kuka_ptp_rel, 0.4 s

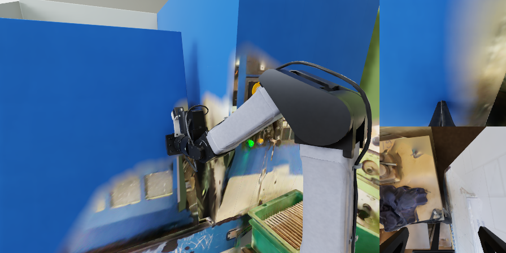R joints -13 76 99 -85 -5 -11, 271 -353 327, 48 -1 -88, 0 -100 2, 92. L joints 113 99 57 28 15 2, -165 797 212, -14 96 -24, 99 14 1, 0. Camera -262 179 450, 23 93 -28, 97 -24 0

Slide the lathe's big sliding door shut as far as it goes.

L: PTP_REL {A1 -0.59, A2 -0.03, A3 -0.06, A4 -0.12, A5 0.03, A6 -0.01}
